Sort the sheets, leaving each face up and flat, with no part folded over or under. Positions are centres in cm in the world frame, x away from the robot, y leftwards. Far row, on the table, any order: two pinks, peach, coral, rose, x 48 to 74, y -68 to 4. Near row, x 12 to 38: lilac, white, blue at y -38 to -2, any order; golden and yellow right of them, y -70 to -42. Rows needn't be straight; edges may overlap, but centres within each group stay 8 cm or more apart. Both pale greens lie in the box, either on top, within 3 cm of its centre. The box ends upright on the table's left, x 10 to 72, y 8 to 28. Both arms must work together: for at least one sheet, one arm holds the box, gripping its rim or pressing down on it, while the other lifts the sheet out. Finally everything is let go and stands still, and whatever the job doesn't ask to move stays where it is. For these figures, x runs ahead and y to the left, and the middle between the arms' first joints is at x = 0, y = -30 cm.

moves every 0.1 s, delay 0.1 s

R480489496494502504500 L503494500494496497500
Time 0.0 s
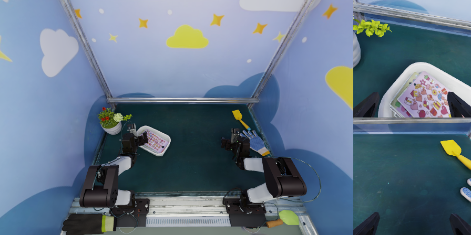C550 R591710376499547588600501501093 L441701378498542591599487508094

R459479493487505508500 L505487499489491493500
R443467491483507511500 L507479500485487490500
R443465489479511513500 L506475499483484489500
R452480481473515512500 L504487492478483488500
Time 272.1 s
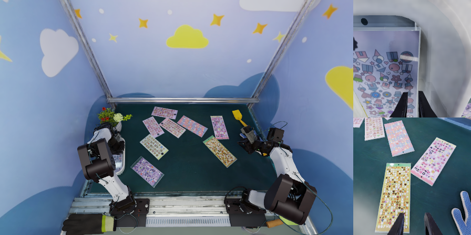C550 R596691357455566560581502559028 L413721350504600500598496519016

hold
hold
L501501499
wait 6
L500500500500500500494
L500500500500500500494
L500500500500500500493
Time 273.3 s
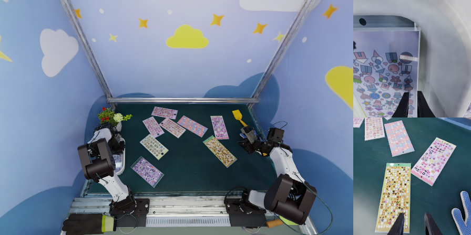C550 R596691357455566560581502559028 L413722350504600500598496519010

L500500500500500500494
L500500500500500500495
L500500500500500500495
L500500500500500500495
L500500500500500500504
hold
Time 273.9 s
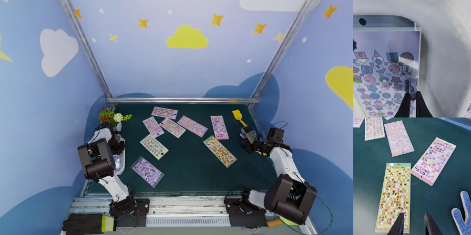C550 R596691357455566560581502559028 L413722350504600500598496519009

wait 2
L500496500
L500492500
L498486500
L497480500
L494473500
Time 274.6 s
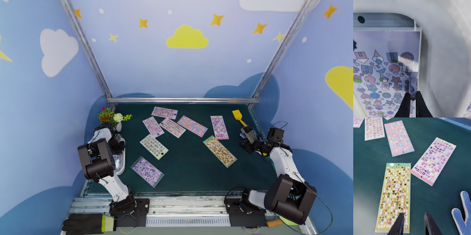C550 R596691357455566560581502559028 L414721349505600499598496519009

L491468500
L493473500
L494478500
L496484499
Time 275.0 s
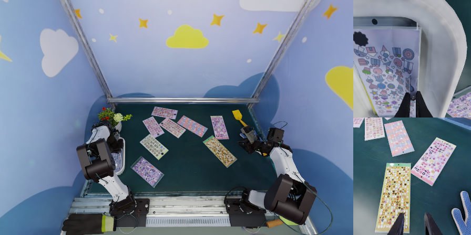C550 R596691357455566560581502559028 L413716350505600498598496520009

L497485500
L496486501503501501500
L496485502503501501500
L496487502503501501500
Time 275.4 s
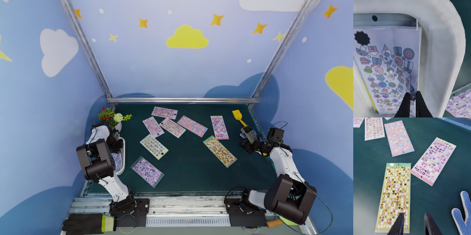C550 R596691357455566560581502559028 L412715349505600498598495520009

L497491502
L499497500
hold
hold
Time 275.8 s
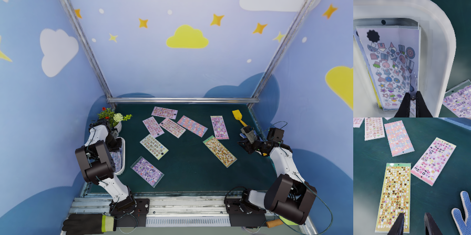C550 R596691357455566560581502559028 L412712350504600500598496519009

hold
hold
L495487497500500498500
L490473495501499496500
L489458495502499494500
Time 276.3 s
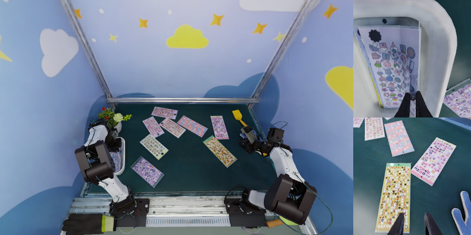C550 R596691357455566560581502559028 L410711349505600500598496519009

L494451494502499492500
L508448493501500488500
L518448493501499485500
L535460488500497484500
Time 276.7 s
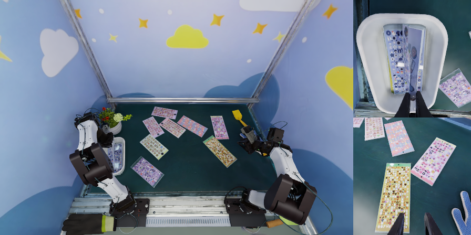C550 R596691357455566560581502559028 L405695350508600505597491522009

L548473484499495485500
L562488478498492486500
L570497478499489488500
L573503478499486490500
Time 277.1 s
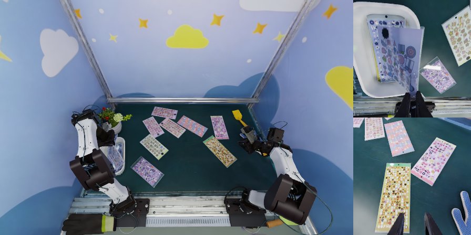C550 R596691357455566560581502559028 L417686345518598507595481524009

L569506482500484492500
L564509486501481493500
L561512487501479494500
L560515486501477495500
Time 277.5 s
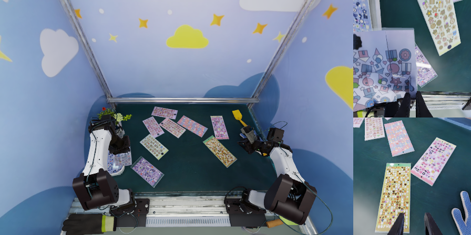C550 R596691357455566560581502559028 L440687336523597508592476532009

L559516487501476496500
L558517487501475497500
L556517488500474498500
L555518489500473499500
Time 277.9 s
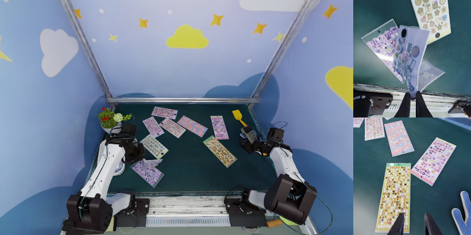C550 R596691357455566560581502559028 L461691327524596511587473542008

L553518489500471499500
L549520492501471500500
L545520496501472500500
L533523507502476500500
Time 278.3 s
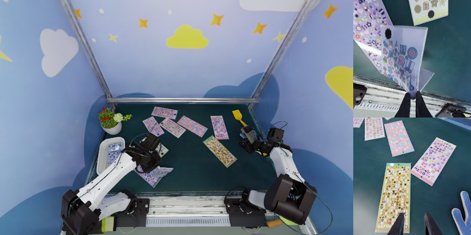C550 R596691357455566560581502559028 L479695320522597513580474555008

L522527516501481500500
L517527524501486500500
L520525526501491500500
L522525527501494501500
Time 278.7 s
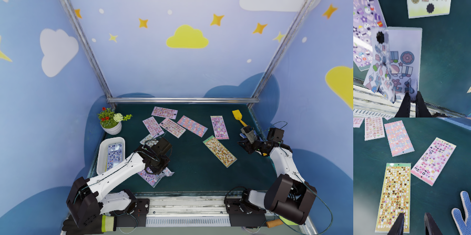C550 R596691357455566560581502559028 L487701322520597516571475565008

L523524527502496501500
L524522528502497501500
L525520528503497499500
L526521528504498499500
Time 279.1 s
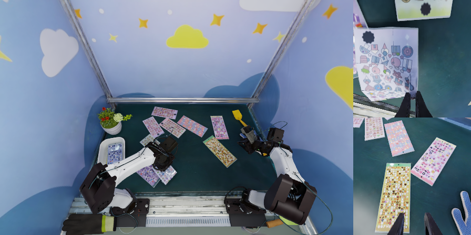C550 R596691357455566560581502559028 L492709328517598513570479568008

L525524526503498499500
L524526525503498499500
L524528524503498499500
L523526523503498499500
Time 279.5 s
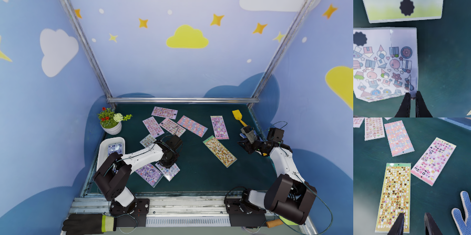C550 R596691357455566560581502559028 L498717335516598513570479568008

L523525522503499499500
L518516517503499499500
L512509512503499499500
L508505507503499499500
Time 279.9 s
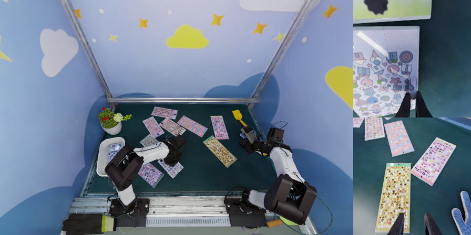C550 R596691357455566560581502559028 L503723339516598513570479568008

L506504505
L505505504
L504505503
L503505502
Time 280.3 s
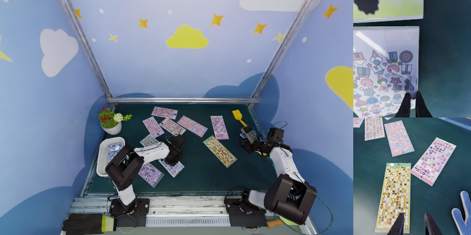C550 R596691357455566560581502559028 L504723340518597515570477568008

L502504502
L501502501
hold
hold
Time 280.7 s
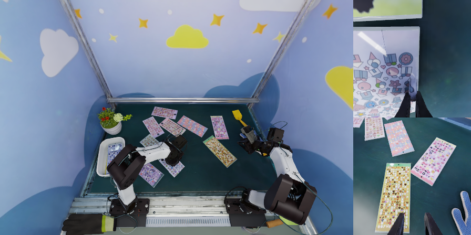C550 R596691357455566560581502559028 L505724341517597516569477568008

hold
hold
L499500500500500500514
hold
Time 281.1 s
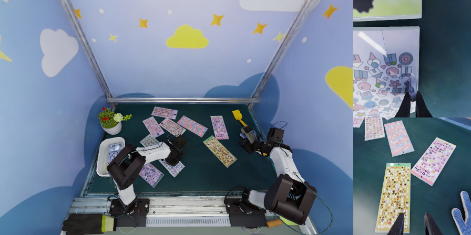C550 R596691357455566560581502559028 L505724341517597516569477568010

L499500500500500500496
L499500499500500500490
hold
hold
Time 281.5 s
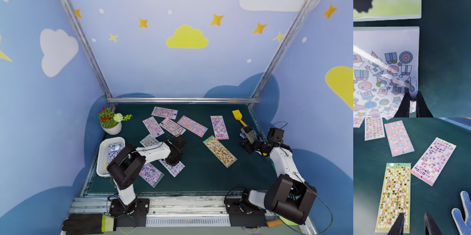C550 R596691357455566560581502559028 L505724341517597516569476568010

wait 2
L499500499500500500510
L499500499500500500510
L499500499500500500505
hold
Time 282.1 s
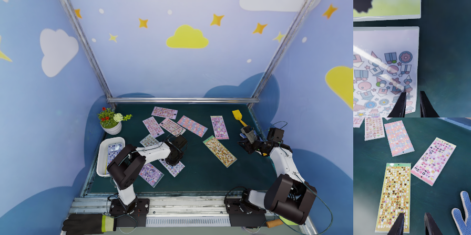C550 R596691357455566560581502559028 L505724341517597516569476568020

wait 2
L498503498495500505500
L497506498490500510500
L499505499490500510494
L498505497493500507494
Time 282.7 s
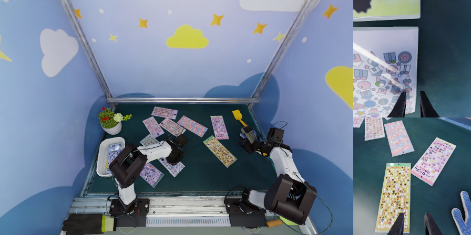C550 R596691357455566560581502559028 L506725342513598512570482569018

L494503494495500505493
L495503495496500504500
L496503496497500503500
L497502496497500503500
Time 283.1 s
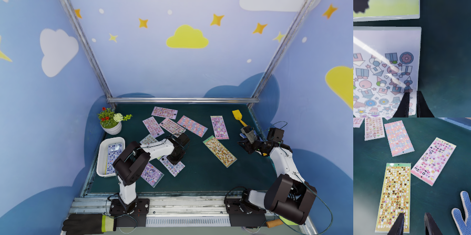C550 R596691357455566560581502559028 L505725342511599510570485570011

L497503497498500502500
L498503498
L498502498499500501495
L498502498499500501495
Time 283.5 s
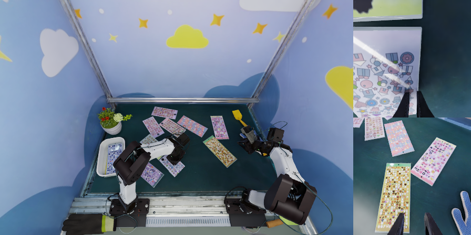C550 R596691357455566560581502559028 L505725341510599509570486570010

L498502498499500501495
L498502498499500501495
L499502498499500501495
L499502498499500501504
L498501498
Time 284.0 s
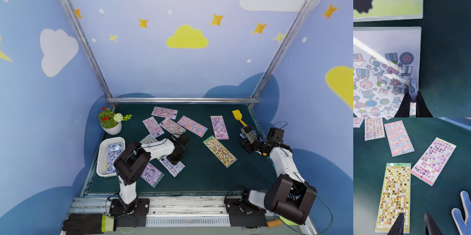C550 R596691357455566560581502559028 L505725341510599509570487570009

L498501498
L499501498
L499501498
L499501498
L499501499
L499501498
L499501498
L499501499
L499501499
L499501499
L499501499
L497491497
L496480496
L493470494499500501500
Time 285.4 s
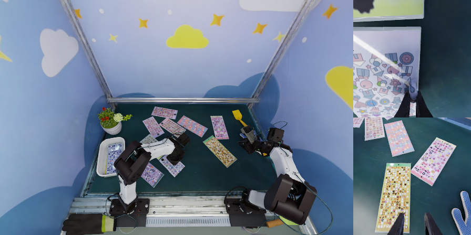C550 R596691357455566560581502559028 L504725340507600507571490570009

L494461494499500500500
L497451498501500499500
L498447499502500498500
L497448498501500499500
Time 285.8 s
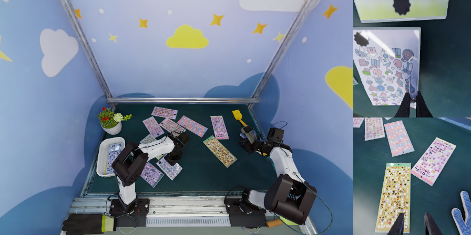C550 R596691357455566560581502559028 L500719336501600500571499571009

L495451496500500500500
L496452497500500500500
L496453498501500499500
L499463500502500498500
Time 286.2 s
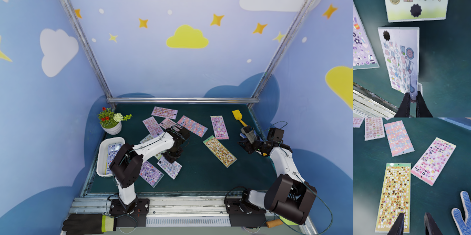C550 R596691357455566560581502559028 L498708334496600496571506570009

L500473502504500496500
L502481504505500495500
L505484506506500494500
L506484508506500493500
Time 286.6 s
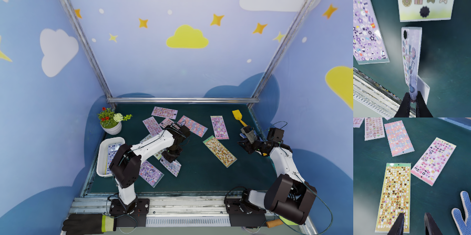C550 R596691357455566560581502559028 L496704332493599492570510570009

L507484509507500493500
L507486508506500494500
L507490507505501495500
L506496507503500497500
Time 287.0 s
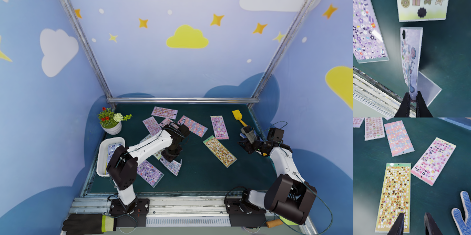C550 R596691357455566560581502559028 L496700333497600496571505570009

L504500505
L503501503
L502502502
L501502501
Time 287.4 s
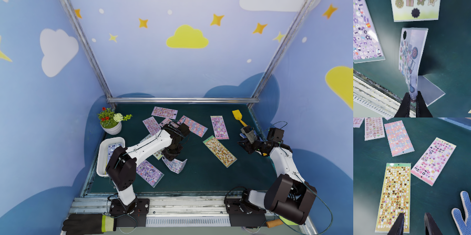C550 R596691357455566560581502559028 L498699334499600498571502570009

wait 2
L500502499
L500502499
L500502500
L499502500
L499502500
hold
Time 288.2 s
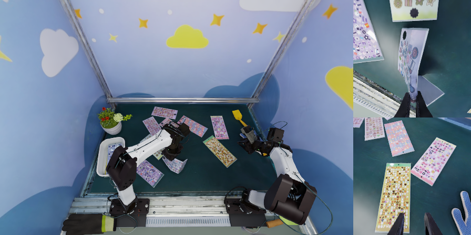C550 R596691357455566560581502559028 L498699334499600498571502571009

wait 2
L493503505501500499500
L487505512502500498500
L482507518503501497500
L480508520504501496500
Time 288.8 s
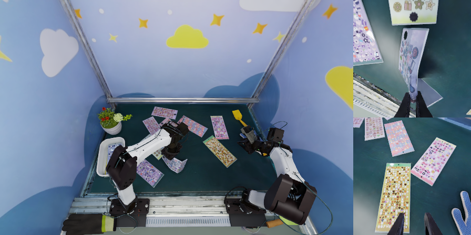C550 R596691357455566560581502559028 L495701337499600499570501572009

L484506521505502495500
L487504522506503494500
L491502523507503493500
L492504524507503494500
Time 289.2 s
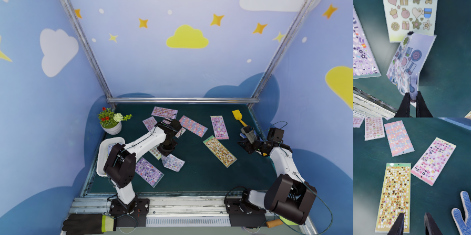C550 R596691357455566560581502559028 L491704343502600501569497572009

L499505523507503494500
L505506523507503494500
L506507515505503495500
L505507508502502497500
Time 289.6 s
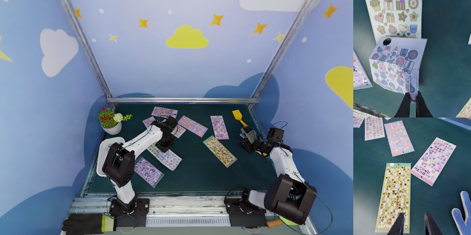C550 R596691357455566560581502559028 L490704351508599508570489571009

L502505503
L501504500
L500504500
L500503500
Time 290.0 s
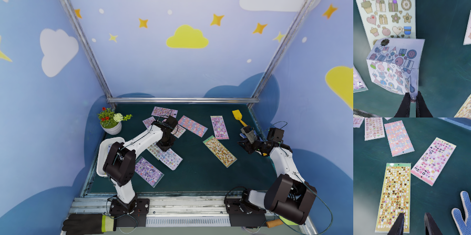C550 R596691357455566560581502559028 L491705352509599509570487570009

L500503499
L499503499
L499502499
hold
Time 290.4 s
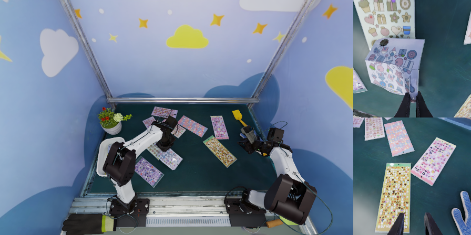C550 R596691357455566560581502559028 L491706352510599509570487570009

hold
hold
L510504504501500499500
L520509508502500498500
L529514512503500498500
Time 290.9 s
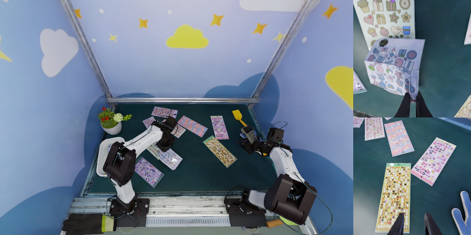C550 R596691357455566560581502559028 L491707353510599509571486570009

L535514514503499497500
L538512517504499496500
L538511520505498496500
L537513519505497496500
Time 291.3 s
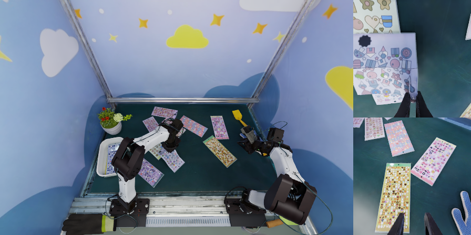C550 R596691357455566560581502559028 L499714355511599508572487568009

L536515518504497497500
L534516518504497497500
L532516519504497497500
L529514518504497498500
